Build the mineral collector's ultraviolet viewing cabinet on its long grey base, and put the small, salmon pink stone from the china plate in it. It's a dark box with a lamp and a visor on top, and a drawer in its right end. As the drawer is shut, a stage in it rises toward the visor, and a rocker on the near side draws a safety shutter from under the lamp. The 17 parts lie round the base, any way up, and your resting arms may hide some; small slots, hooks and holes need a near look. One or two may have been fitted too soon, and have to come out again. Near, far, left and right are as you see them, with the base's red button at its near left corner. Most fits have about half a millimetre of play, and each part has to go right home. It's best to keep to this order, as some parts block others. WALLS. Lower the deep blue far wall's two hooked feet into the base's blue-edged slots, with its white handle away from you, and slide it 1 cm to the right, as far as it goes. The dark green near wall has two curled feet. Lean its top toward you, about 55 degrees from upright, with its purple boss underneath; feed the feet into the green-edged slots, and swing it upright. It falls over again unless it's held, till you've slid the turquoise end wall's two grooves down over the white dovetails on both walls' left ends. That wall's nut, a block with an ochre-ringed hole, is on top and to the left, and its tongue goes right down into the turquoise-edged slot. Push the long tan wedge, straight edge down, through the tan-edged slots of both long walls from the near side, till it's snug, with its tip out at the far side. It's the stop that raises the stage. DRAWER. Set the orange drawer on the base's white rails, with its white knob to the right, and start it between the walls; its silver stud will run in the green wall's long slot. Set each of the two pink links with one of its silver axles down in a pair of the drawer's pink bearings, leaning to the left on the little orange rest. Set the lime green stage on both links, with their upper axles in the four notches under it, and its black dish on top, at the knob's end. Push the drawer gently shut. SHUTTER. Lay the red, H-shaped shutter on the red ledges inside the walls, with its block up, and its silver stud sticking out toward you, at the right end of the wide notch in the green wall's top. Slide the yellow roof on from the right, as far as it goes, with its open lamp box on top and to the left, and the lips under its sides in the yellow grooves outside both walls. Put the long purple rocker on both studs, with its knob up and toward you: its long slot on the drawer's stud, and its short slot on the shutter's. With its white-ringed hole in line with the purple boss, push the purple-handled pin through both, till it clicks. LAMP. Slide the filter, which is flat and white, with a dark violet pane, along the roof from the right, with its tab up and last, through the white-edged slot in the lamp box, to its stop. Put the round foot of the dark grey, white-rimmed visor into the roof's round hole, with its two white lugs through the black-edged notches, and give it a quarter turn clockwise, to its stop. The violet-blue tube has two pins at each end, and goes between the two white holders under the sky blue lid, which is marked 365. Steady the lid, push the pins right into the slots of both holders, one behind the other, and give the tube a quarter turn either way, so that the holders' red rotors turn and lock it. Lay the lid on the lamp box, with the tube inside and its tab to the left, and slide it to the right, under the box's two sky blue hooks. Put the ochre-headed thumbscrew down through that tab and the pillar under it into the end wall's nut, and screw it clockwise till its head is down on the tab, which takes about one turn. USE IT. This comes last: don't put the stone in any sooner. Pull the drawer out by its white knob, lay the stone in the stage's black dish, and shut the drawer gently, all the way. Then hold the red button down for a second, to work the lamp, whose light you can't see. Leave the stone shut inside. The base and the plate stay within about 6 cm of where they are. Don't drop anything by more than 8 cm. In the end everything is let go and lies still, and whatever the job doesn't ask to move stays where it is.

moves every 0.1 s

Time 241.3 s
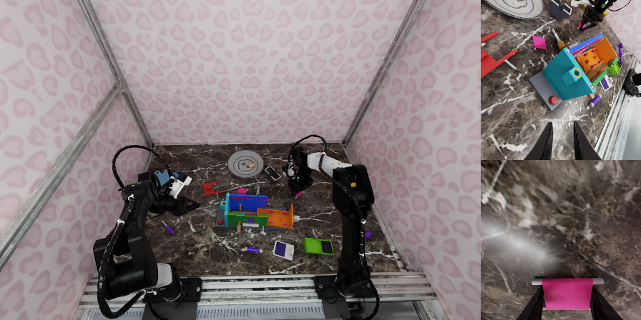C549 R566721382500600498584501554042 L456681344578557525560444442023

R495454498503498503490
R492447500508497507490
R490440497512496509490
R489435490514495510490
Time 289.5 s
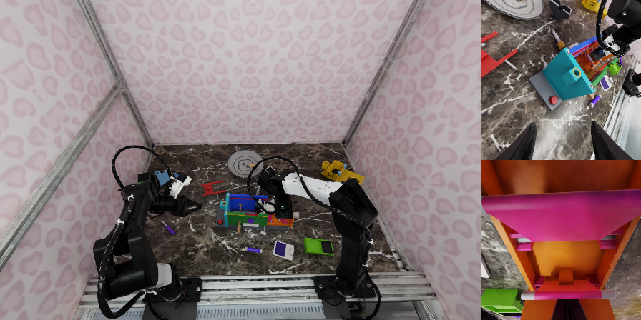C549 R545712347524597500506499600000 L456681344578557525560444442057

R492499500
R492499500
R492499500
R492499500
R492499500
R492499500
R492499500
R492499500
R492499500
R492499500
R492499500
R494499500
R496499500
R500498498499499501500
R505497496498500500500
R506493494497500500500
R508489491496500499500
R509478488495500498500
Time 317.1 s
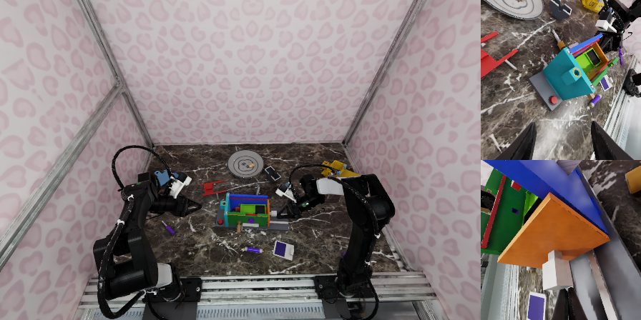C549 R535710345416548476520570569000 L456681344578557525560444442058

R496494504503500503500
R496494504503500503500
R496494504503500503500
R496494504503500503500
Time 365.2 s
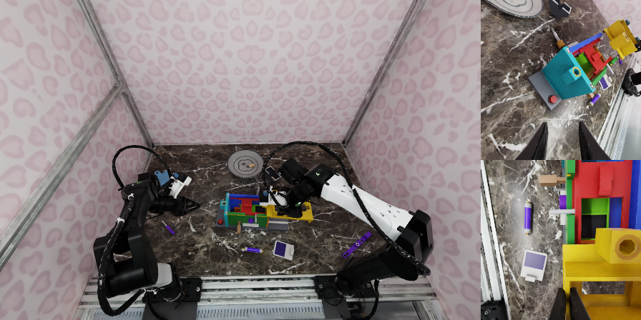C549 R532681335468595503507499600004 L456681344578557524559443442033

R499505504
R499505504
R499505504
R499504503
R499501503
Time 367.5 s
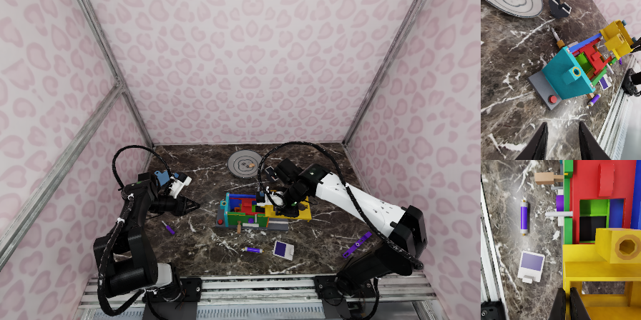C549 R531683336472596503507499600004 L456681344578557524559444442033

R486501500
R484501500
R482501500499500503497
R480501500499500504497
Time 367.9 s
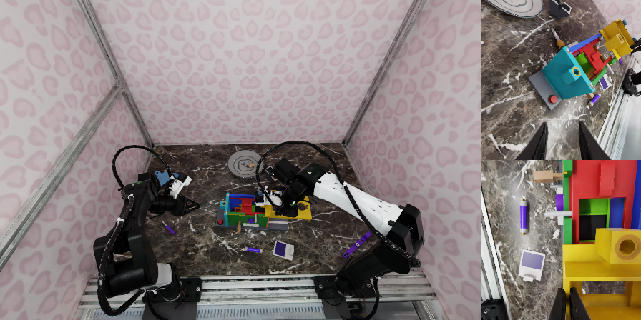C549 R530683336475597503508499600004 L456681344578557524559444442033

R478501500499499505497
R478501500499499506497
R477501500500498507497
R477502500500498507497
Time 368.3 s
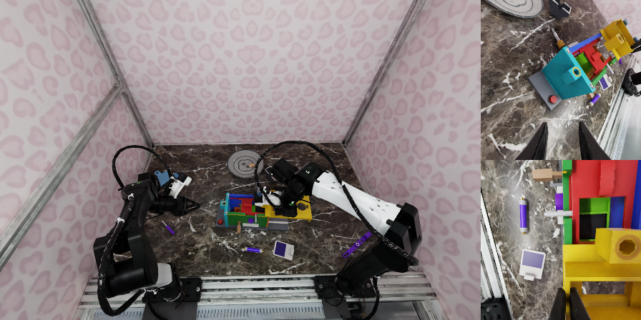C549 R530682336477597503508499600004 L456681344578557524559444442033

R477502501500498507497
R477502501499498508497
R477502501499498508497
R477502501499498508497
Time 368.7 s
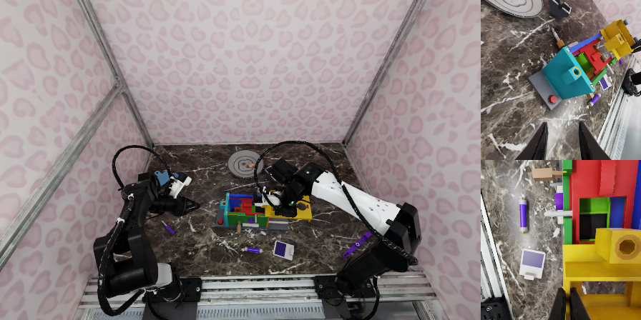C549 R530682336478597503508499600004 L456681344578557524559444442033

R477502501499498508497
R477502501500498508497
R477502501500498508497
R477502501500498508497
R477502501500498509497
R477502501500498509497
R477502501500498509497
R477502501500498509497
R500500500500500500497
hold
hold
hold
hold
R500500500
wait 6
R498500500500498504497
R497500500500497508497
R499501499500497508497
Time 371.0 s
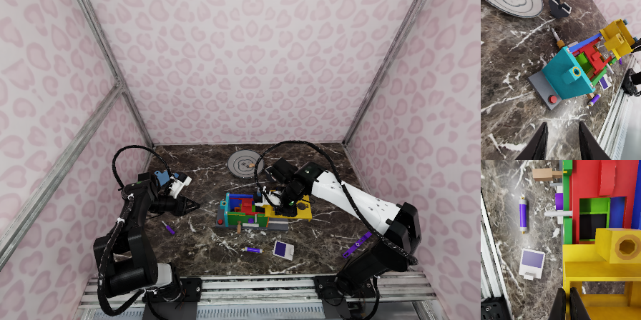C549 R530683336476597503508499600004 L456681344578557524559444442033

R501502497500498507497
R503502497500499505497
R503502497500499504497
R502501496500499503497
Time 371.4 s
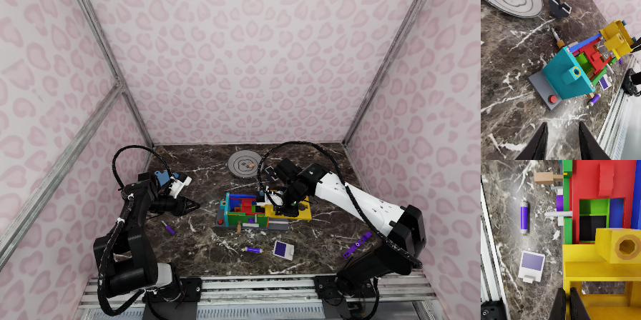C549 R531683336472596502507500600004 L456681344578557524559444442033

R502501496
R502501496
R502501496
R502501496
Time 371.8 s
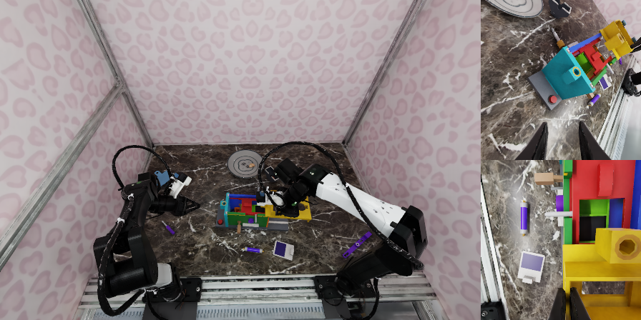C549 R531683336471596503507499600004 L456681344578557524559444442033

R502501496
R502501497
R501501497
R501500497
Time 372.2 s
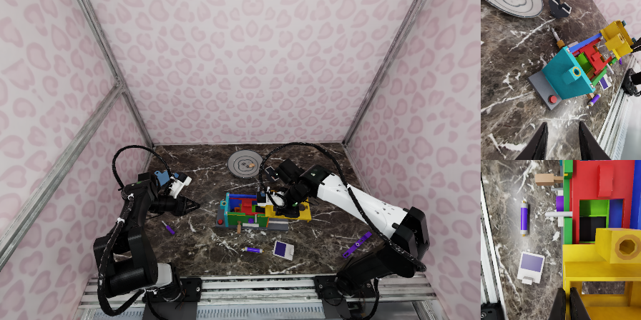C549 R531683336470595503507499600004 L456681344578557524559444442033

R501501497
R502500498
R502501498
R501501498
R501500498
hold
hold
R501501499
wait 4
R501501499499500499497
R501502499
R501502499
R501502499
R501502499
hold
R500502500
hold
R499502500
R499502500
R498501500
R497501501
R496501501
R496501501
R495501501
R493501501
R492501501
R490501501
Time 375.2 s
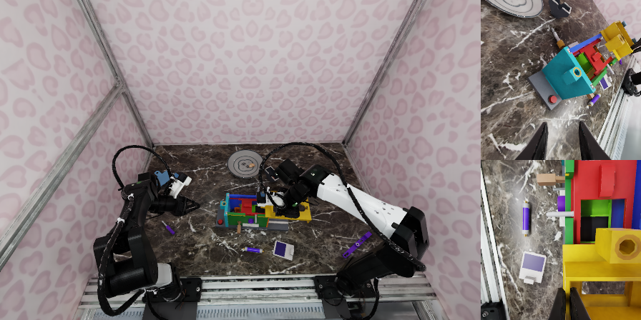C549 R531683335470595502507500600004 L456681344578557524559444442033

R489501502
R489501502
R490501502
R491501503
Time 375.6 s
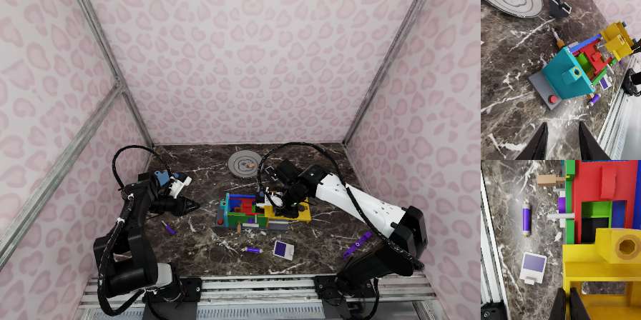C549 R530683335471596502507500600004 L456681344578557524559444442033

R491501503
R491501503
R492502502
R495502501
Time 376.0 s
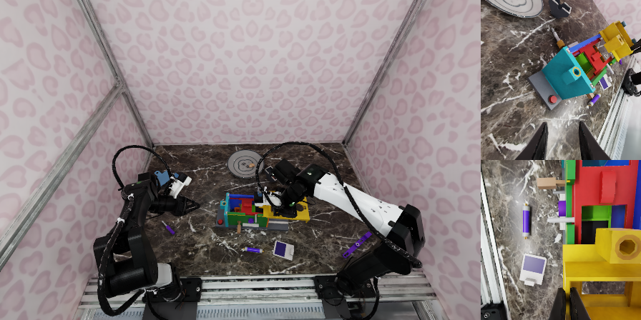C549 R529683335471596502507500600004 L456681344578557524559444442033

R497502501
R497502500
R498502500
R498502501
R498502500
R498502500
R498502500
R498502500
R498502500
R498502500
R498502500
R498502500
R497502501
R496501501
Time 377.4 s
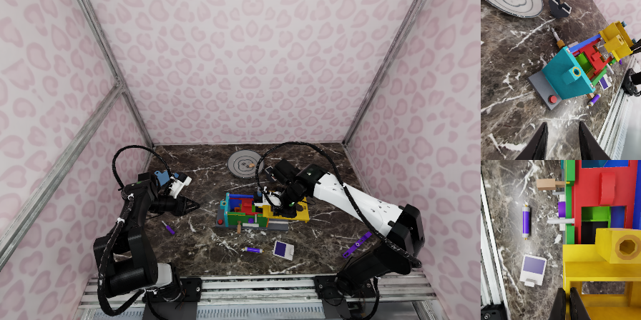C549 R528683335471596502507500600004 L456681344578557524559444442033

R493501501
R492501501
R491501501
R491501501
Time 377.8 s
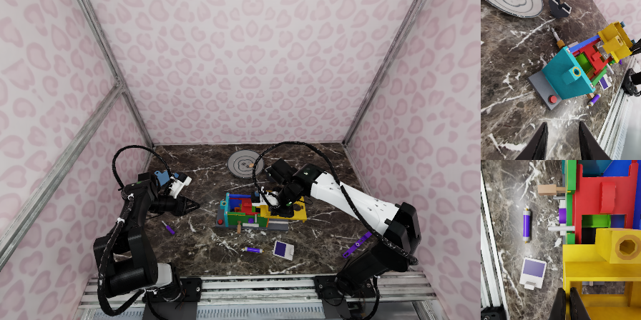C549 R526683336471596502506500600004 L456681344578557524559444442033

R491501501
R491501501
R490501501
R489501501
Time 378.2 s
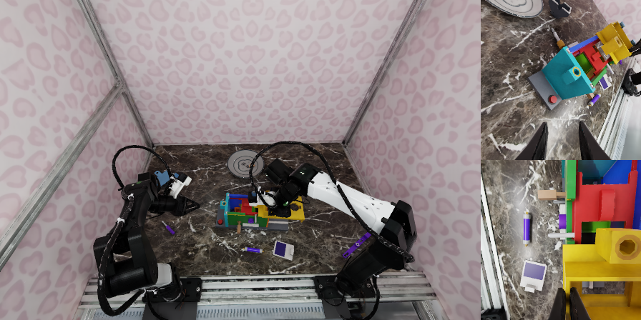C549 R524683336472596502507500600004 L456681344578557524559444442033

R489501501
R489501502
R489501502
R491501501
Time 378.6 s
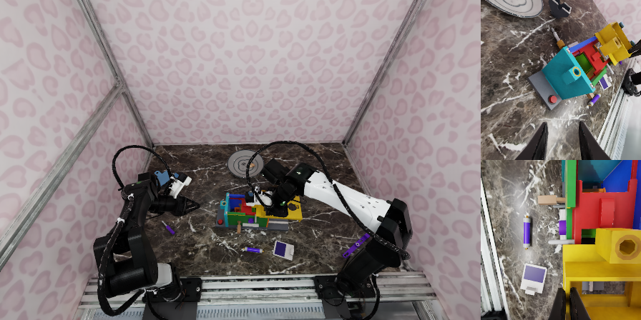C549 R522683336472596502507500600004 L456681344578557524559444442033

R494501501
R495501501
R496501501
R496501501
R496501501
R496501501
R496501501
R496501501
R496501501
R496501501
R496501501
R496501501
R492501501
R488501502500501501497
